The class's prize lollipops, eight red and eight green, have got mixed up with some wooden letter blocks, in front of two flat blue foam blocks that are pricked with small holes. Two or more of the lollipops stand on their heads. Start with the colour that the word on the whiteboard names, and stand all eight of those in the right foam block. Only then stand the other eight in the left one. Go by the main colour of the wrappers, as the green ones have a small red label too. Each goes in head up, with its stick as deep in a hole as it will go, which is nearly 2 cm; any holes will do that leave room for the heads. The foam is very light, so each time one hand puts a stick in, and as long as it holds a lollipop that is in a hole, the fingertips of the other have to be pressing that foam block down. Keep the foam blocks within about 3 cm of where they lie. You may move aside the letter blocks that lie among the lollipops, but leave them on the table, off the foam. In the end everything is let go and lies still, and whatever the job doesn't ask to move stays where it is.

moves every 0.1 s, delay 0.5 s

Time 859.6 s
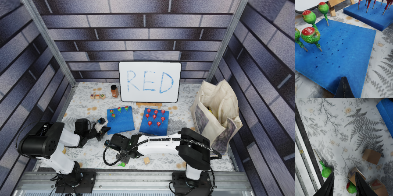C550 R463707313464592518532494594036 L436717357568550554560505420000

R506501488498499494500 L499512490493499501500
R505501487498499494500 L499512490493499501500
R506501486497499494500 L499512490493499501500
R506501489497500495500 L498512490493499501500
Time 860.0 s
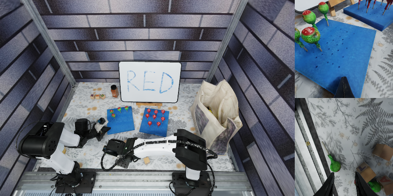C550 R464708308471595515529494596036 L436717357568550554560505420000

R506500492498500496500 L498512491493499501500
R506499494498500496500 L498512490493499501500
R505499495499500497500 L499512490493499501500
R504499495499500497500 L499512490493499501500
